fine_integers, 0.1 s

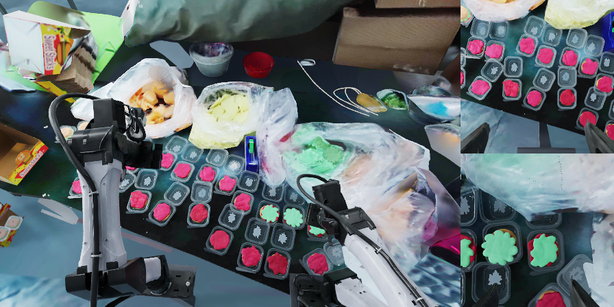R 213 -234 156, 43 -13 -89, -21 -98 4, 63. L 268 301 362, 47 -1 -88, -1 -100 0, 92. Camera -109 37 975, 55 4 -83, 7 -100 0
21335,-23430,15574,29585,-2935,6875,6340,26829,30092,36230,30420,-152,7570,9178

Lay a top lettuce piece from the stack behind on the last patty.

done
